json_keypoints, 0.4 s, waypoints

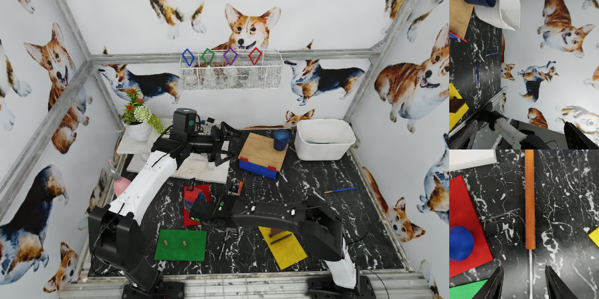R 230 56 83, 47 -9 -88, -30 -95 -7, 45. L 352 21 337, 15 -95 -28, 7 -27 96, 89. Camera -129 67 884, 65 -1 -76, -3 -100 -1
{"right": {"points": [173.4, 67.0, 188.4, 239.8, 87.1, 85.2, 220.0, 25.3, 81.0]}, "left": {"points": [334.8, 135.4, 370.7, 356.2, 6.8, 389.9, 348.4, 36.2, 285.0]}}

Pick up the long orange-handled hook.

{"right": {"points": [173.5, 70.1, 175.1, 236.5, 83.8, 68.8, 217.1, 22.1, 69.0]}, "left": {"points": [335.0, 135.4, 370.8, 356.2, 6.7, 390.0, 348.4, 36.3, 284.9]}}
